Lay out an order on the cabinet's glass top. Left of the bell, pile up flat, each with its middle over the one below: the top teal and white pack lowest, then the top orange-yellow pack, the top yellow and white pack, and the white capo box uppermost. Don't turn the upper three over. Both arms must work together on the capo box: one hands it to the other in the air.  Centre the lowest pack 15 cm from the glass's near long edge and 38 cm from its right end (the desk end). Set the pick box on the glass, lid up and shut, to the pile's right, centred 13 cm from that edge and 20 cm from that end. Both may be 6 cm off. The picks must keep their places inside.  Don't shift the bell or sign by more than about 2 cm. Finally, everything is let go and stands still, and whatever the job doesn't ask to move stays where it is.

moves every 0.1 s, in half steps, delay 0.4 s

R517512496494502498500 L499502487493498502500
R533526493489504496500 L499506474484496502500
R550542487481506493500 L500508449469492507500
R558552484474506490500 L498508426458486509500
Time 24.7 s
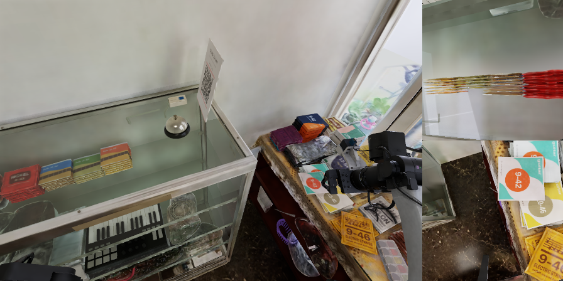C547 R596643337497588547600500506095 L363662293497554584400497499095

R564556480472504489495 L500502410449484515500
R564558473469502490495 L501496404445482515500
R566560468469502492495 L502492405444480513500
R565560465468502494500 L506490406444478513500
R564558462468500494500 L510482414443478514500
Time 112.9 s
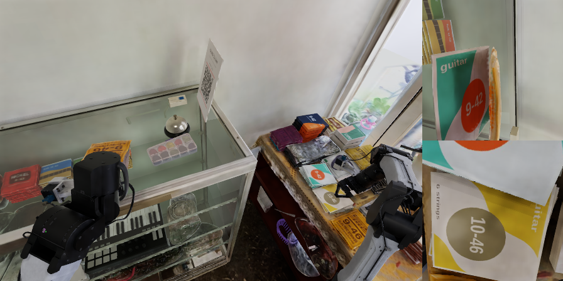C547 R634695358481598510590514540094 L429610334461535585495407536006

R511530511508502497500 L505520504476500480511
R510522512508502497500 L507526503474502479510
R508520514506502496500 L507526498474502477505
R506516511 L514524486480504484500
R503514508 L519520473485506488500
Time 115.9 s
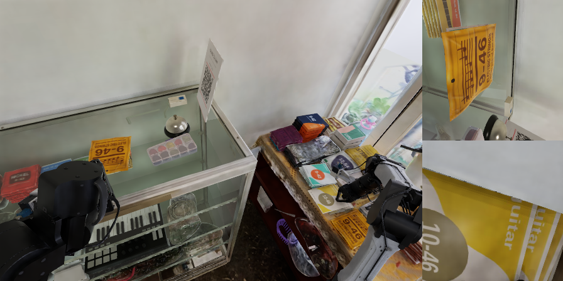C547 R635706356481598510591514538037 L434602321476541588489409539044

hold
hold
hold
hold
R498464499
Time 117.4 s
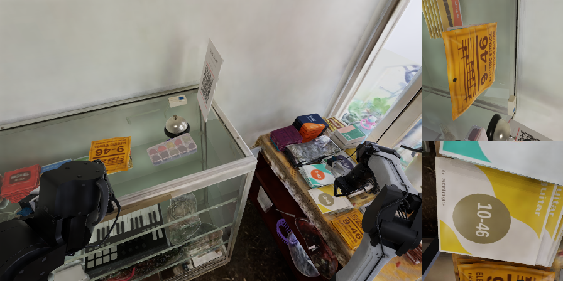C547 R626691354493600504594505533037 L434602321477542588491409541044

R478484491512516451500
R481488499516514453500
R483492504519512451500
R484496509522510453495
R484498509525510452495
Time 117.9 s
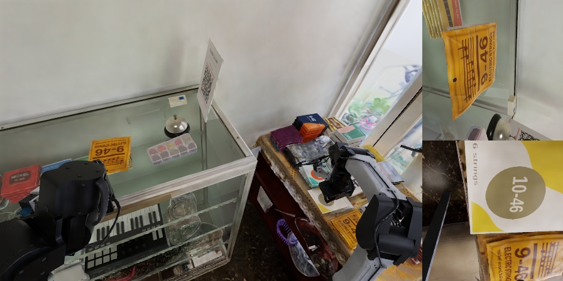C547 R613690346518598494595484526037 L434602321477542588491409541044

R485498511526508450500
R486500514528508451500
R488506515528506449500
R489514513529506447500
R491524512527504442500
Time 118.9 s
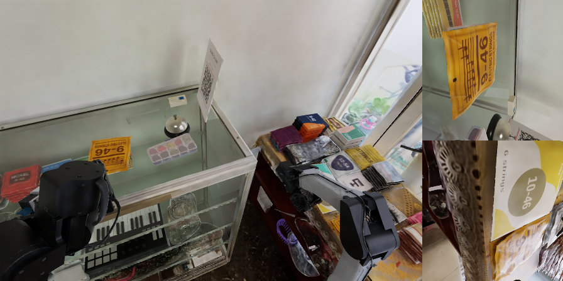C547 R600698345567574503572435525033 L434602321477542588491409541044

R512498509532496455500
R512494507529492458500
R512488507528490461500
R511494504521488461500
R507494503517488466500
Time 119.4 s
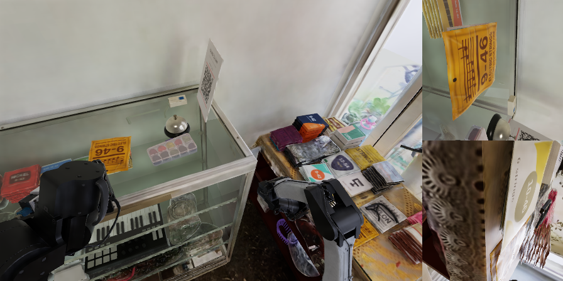C547 R599707345588547509545413518028 L434602321477542588491409541044

R507490505518486470500
R505488508517484472500
R505492510517482472500
R503490508513484477500
R500486506508488484500
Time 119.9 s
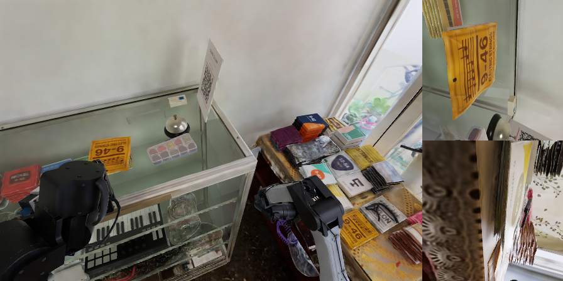C547 R600710345595529515527404510028 L434602321477542588491409541044

R497480507508490490500
R498482506505490491500
R498484506505490493500
R498486506505492493500
R497488503502494494500
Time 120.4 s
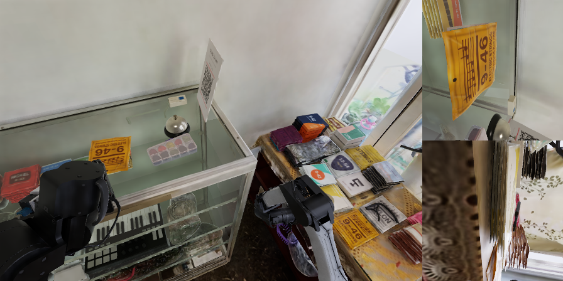C547 R602711345596518521517402506028 L434602321477542588491409541044

R499490502503496497500
R500494500
hold
hold
hold
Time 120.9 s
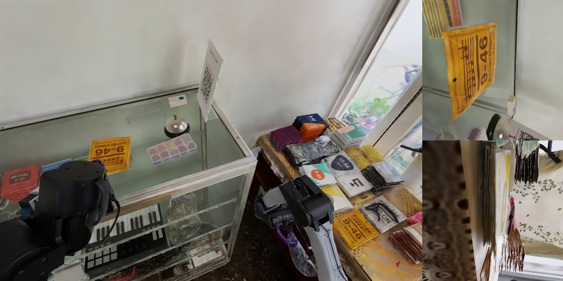C547 R601709346596515524514401505028 L434602320477542588491409541044

hold
R512500502
R523500507
R532500510
R536500518
R531502520
R522504521
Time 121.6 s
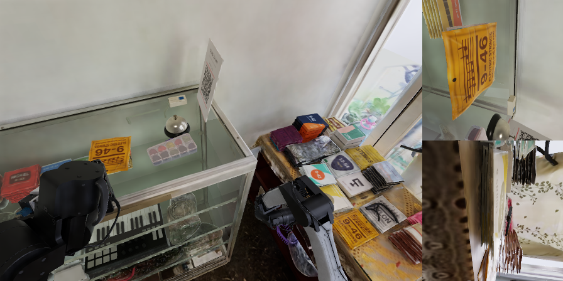C547 R601709346596514525513401505028 L434602321477542588491409541044

R517504524
R517502522
R517498522
R517496522506500500500
R517496522506500500500
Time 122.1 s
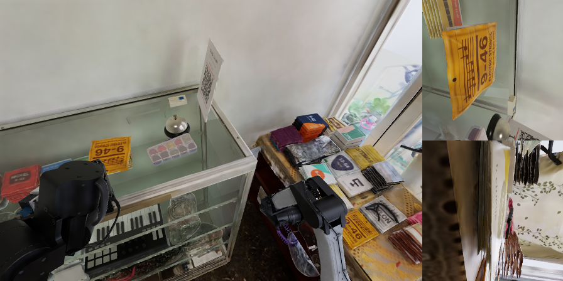C547 R607709346596514525513401507028 L434602321477542588491409541044

R517496522506500500500
R514494520508500501500
R507494520511500500500
R504492519511500500500
R502492516509500499500
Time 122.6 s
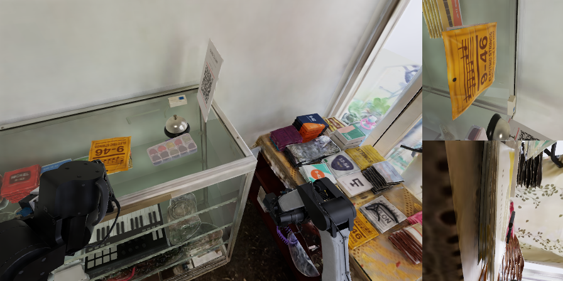C547 R610710347596515525513401509028 L434602321477542588491409541044

R504494512509502499500
R505492510508502501500
R505494510508502501500
R503494510508502501500
R500494506506500500472
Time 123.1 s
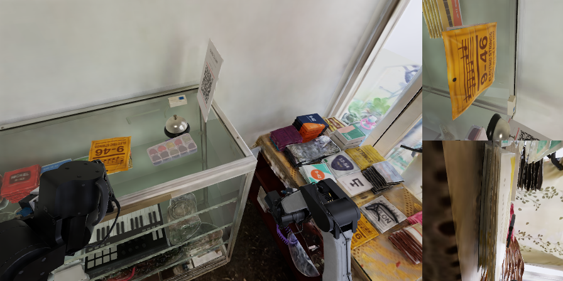C547 R611710348595515526513401509028 L434602321477542588491409541044

R498494506504500501472
R499492504502500501490
R499492502
R499482502
R499472502
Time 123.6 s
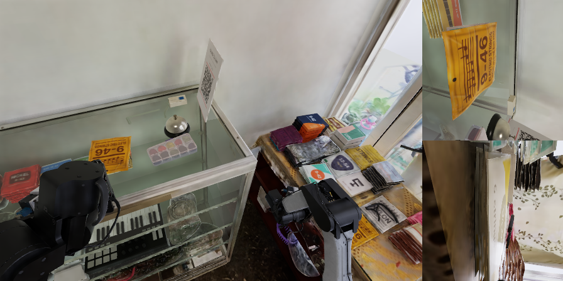C547 R612710349596514526513401506008 L434602321477542588491409541044

R495476492
R489482483
R482492474
R481496465
R478488462
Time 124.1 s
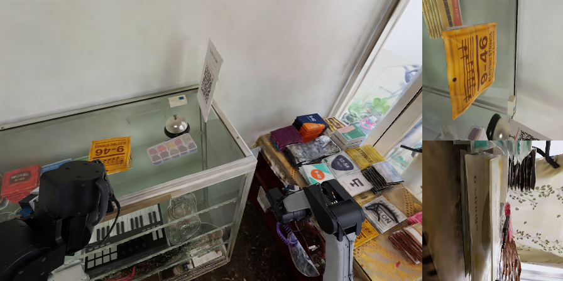C547 R612707349596514526513401505004 L434602321477542588491409541044

R482482459492500499498
R487458461489502500498
R488434463489502500498
R493444469489502500498
R495462479491502501498
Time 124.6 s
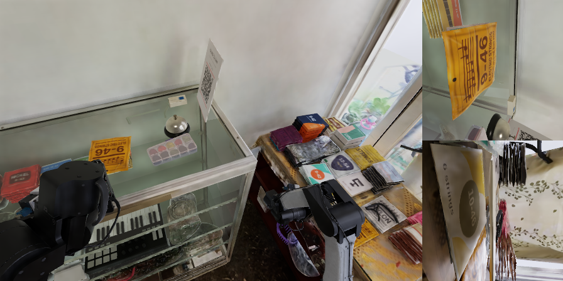C547 R609702347596513526513401500003 L434602321477542588491409541044

R498488482489502500498
R498502484487502501498
R497504486489502502498
R497504486490502503498
R498502489491502501498
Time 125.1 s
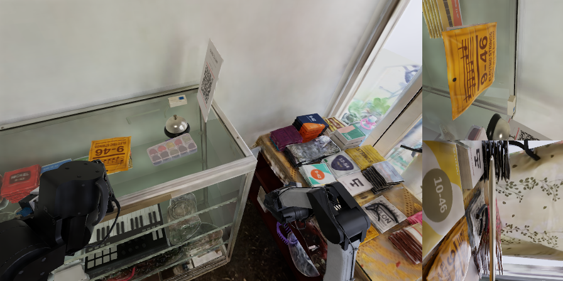C547 R608693343596512527513401500003 L434602321477542588491409541044

R498502493
R500502496
hold
hold
hold
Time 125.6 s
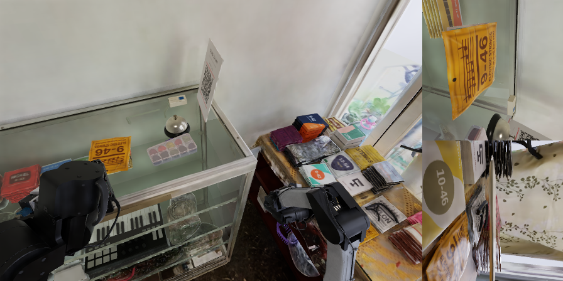C547 R608693342596514525513401504003 L434602321477542588491409541044

hold
hold
hold
hold
R489478489500492504498 L507498498503506499500
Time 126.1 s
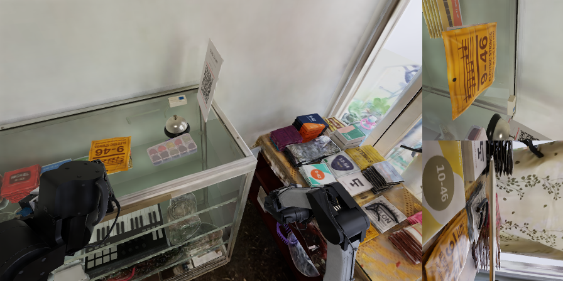C547 R608692341596514525514401504003 L434602321477542588491409541044

R480450479500484511498 L514494497505510498500
R479444477502482511498 L514494497505512498500
R473432481503478514498 L520496497504514501500
R469438486499474513498 L523500500503516503500
R463440484498470512498 L525500501503518503500
R459432489501466513498 L524498499506518502500
R460430493502466511498 L529496496506522502500
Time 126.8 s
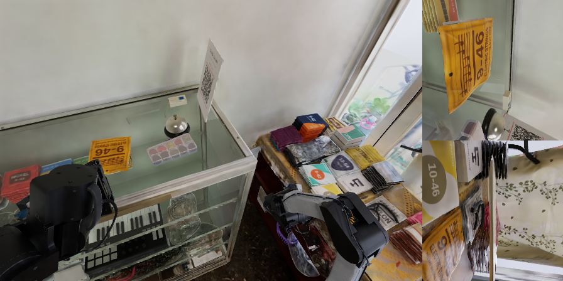C547 R605687339594517531517402505003 L434600320480539590489408538044

R461436496503466510498 L531496497506522502500
R460434498503466508498 L532496500506522502500
R456432496504466506498 L534496500507522503500
R456430496506466507498 L535496498507522503500
R456424496510466508498 L534494496508524501500
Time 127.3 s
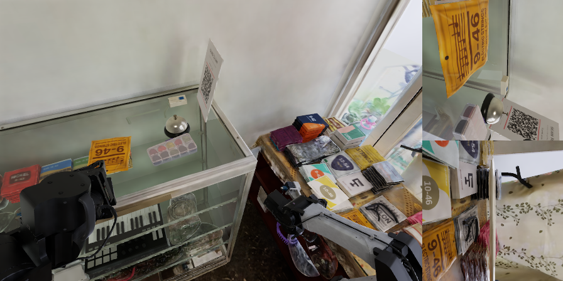C547 R597671336582525551525403505003 L438599318490536593492407535044

R456414496512466509498 L534494496508522501500
R456408496515466510498 L534494496508522501500
R456406496515466510498 L536496497508524501500
R456406492515464510498 L536496497508524501500
R458410492515466512498 L536496495508522501500
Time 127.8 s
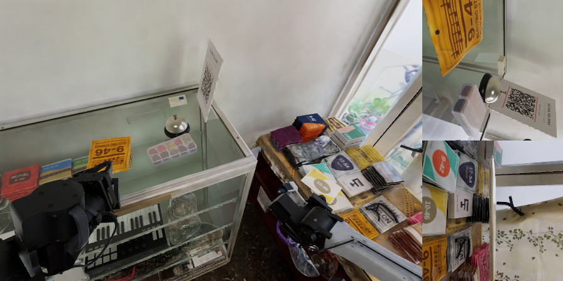C547 R589658333567526569526404511003 L443599317502532595495405532044

R457406490515464512498 L537494493510524502505
R458406488515462512498 L539496494510524502505
R458410488515464512498 L534498496508522501500
R456408487517462513498 L537494493511524500500
R452406486517460511498 L542494491511526500500
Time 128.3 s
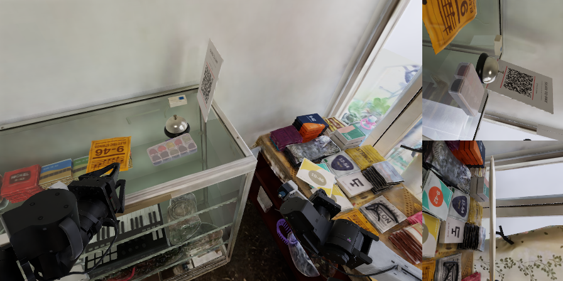C547 R582644330550524583527404511003 L447598316513528595497404529044

R456416487515464512498 L538496491510524502500
R449414487515462510498 L538494489511524500500
R446410485517460513498 L538494489511524500500
R449420487517464513498 L537496488509522499500
R443418487517462513498 L537494487511522500500
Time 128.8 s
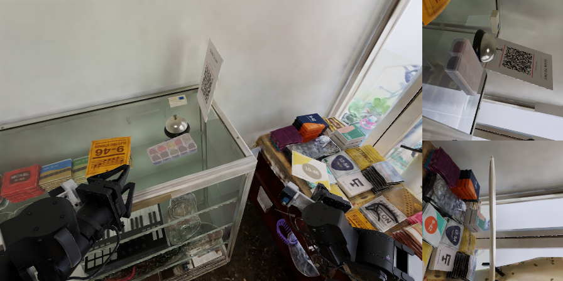C547 R573629326526521594525404514003 L454598314527523593500403524049

R437416484517460511498 L540496485511524500500
R441420486517464513498 L533496487511522500500
R431424484517464513498 L533496487511522498500
R422428485515462510498 L534494483511522498500
R422432485515464510498 L534494483511522498500
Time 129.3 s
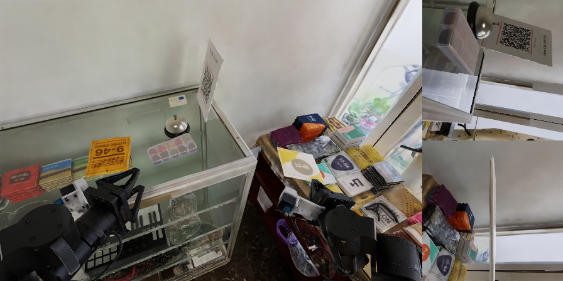C547 R564619323503517599519403516003 L460598312540519590502402520049

R420434484517462511498 L535494481511522498500
R417434481517462511498 L532494483513522499500
R416434478517462511498 L532496483513522499500
R411436474517462511498 L533494481513522499500
R409440474519462512498 L534492479511524498500
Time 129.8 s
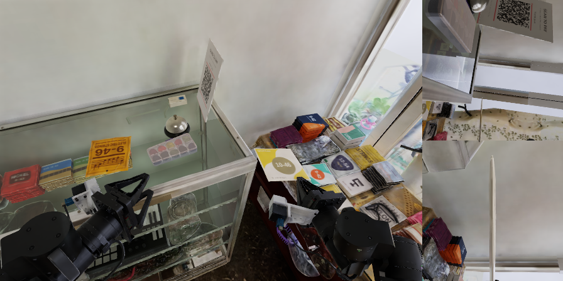C547 R551612320482514597511402516003 L465599309550515585503401515049

R408440471519462512498 L535492477511524498500
R438440478517472517498 L524492483510518497500
R437446476515472517498 L522494481511518498505
R432448472518472515498 L522494481511518498505
R420450467518468515498 L526496478511520498500
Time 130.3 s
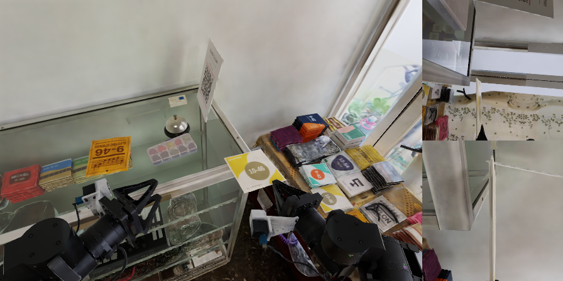C547 R536610317463512592501401513003 L469599307559511580503401511049

R434452472515472517498 L524494481511516498500
R439434474515474517498 L526494476511520498500
R444408474515476517498 L530494473514522497500
R459406478512480520498 L532492489512518496500
R480418484511486521498 L538492506510512497500
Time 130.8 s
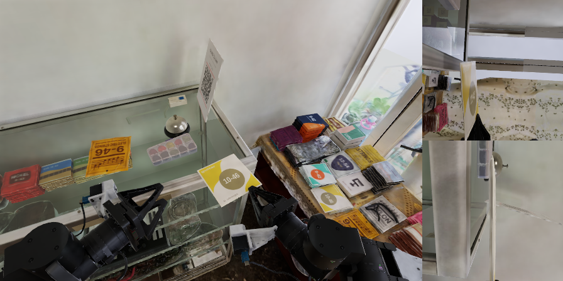C547 R519610312447510584492401507003 L473599303568507573503400507053

R501444492507492520498 L545490522507508498500
R505452493505494519498 L551494530506506500500
R505452493505494519498 L552500531506506502500
R505452493505496519498 L543500523506506502500
R506452496505496521498 L534494517506504500500
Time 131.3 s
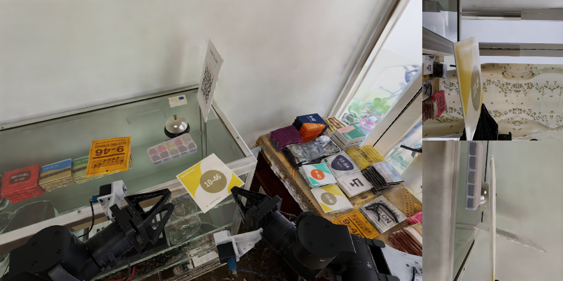C547 R510605309439508579489401502003 L478599301574502567501400503053

R508454497505498521498 L527492515507504498500
R507462498504498519498 L524494516505502498500
R504474500502500511498 L522496515
R500488500500500506498 L524498516
L523500518
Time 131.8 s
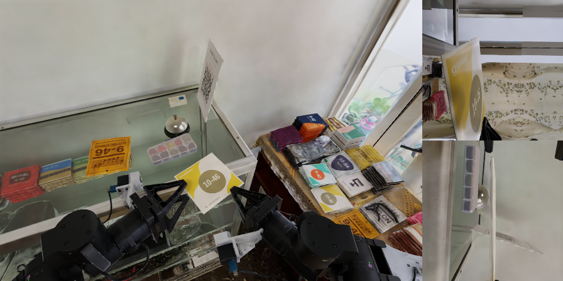C547 R510603309438506578491400501003 L485599306575503566502400503053

R497506501 L520500516
R497508503 L515500512
R497508501 L510498506
R497508501 L507498503
R497508501 L507500503
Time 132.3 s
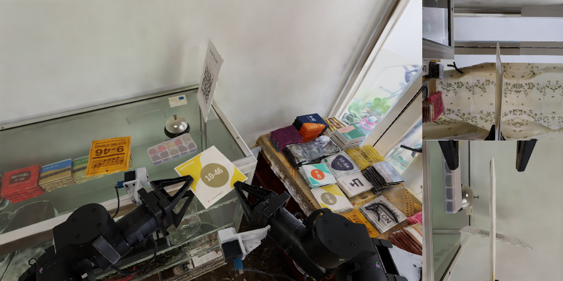C547 R511598308437500577499400499003 L488599309575502566501400502053

R497508501 L507500503
R497508501 L507502503
R497506501 L506502502
R499506502 L503502503
R499506502 L500500500502500501460
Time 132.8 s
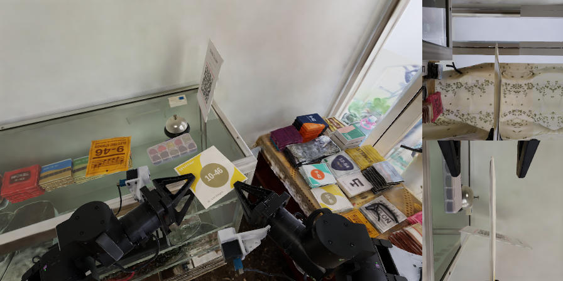C547 R511598308437500577499400499003 L488599309575502566501400502053

L500500500502500501460
L500500500500500500465
L498500499500500500486
hold
hold
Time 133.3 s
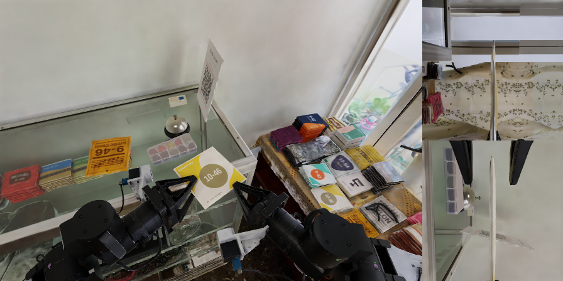C547 R511598308437501577499400500003 L489599310575501566501400500025

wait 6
R500502500501500498524
R500502500501500498524
R500502500501500498517
hold
hold
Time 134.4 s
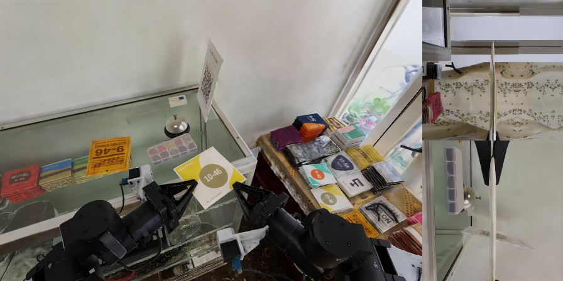C547 R511598308437501577499400500006 L489599310576501566501400500003

hold
R529500507
R559500514
R560500512
R567496521497508507500 L482498512496490500498
R561500530494512510500 L464498522493480502498
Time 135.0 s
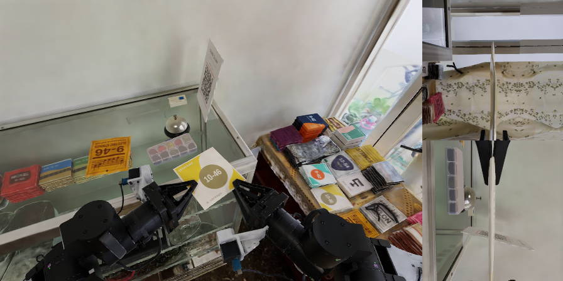C547 R510599308437501577498400500026 L489599310576501565502400500003

R545512532492512505500 L464496522493478502498
R549512540486520514506 L460488521494478500498
R553510546483524521506 L459488523494476498498
R544508541486522520500 L466490521496480499498
R553510546484528524500 L464490521494478500498
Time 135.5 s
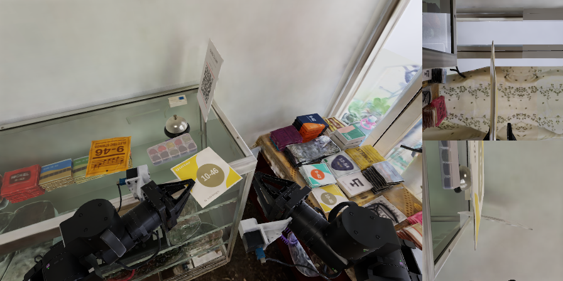C547 R523597313441500580501400500026 L487600311573504569503400502003

R559512548482532530500 L462490522494476500498
R549510540484526524500 L467488519496480499498
R554514544483530528507 L464492522496478499498
R559516546482534530507 L461492524494476500498
R572520558482542536508 L454488525494472500498
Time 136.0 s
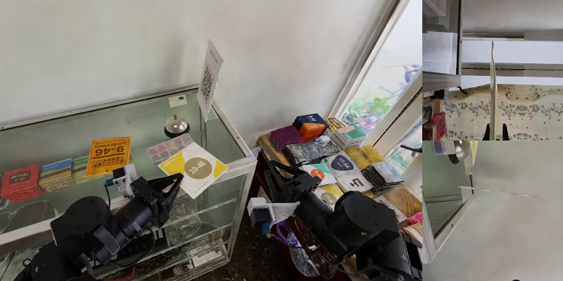C547 R532599321452501588511401507031 L481599315564506577503400505003

R575524561481544538500 L451484526494470500498
R571528560482544540506 L451490528494470500498
R569534559482544540500 L451494528493470502498
R568536556484544541505 L451494526491470501498
R570540557484544541500 L452492524492470499498
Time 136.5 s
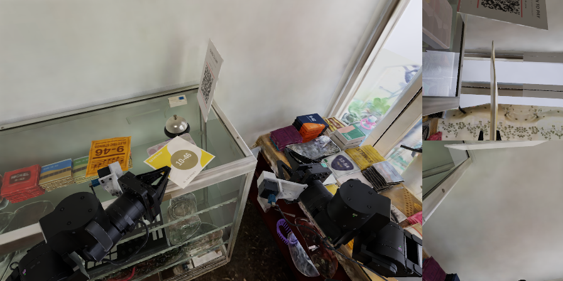C547 R543601331472504596528405512040 L473597318553507585502400507003

R571540555486544542506 L451492522494470500498
R574538552489544541500 L451496522494470500498
R552522533494532532500 L464498516494476500498
R552522533496532533500 L466498517494478500498
R555522534497536535500 L463496518494476500498
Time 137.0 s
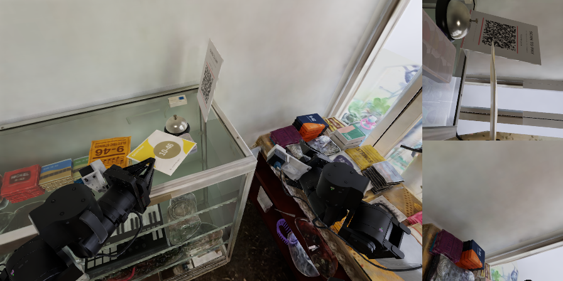C547 R554607342496511599548413512047 L465595322539510592501401510003

R551516530499532530500 L466498515496480500498
R556520532499534530507 L466498515496478500498
R558522533500534532507 L465500514494478500498
R555518530500532528500 L467498513494480500498
R556524532499534530500 L466498515494478500498
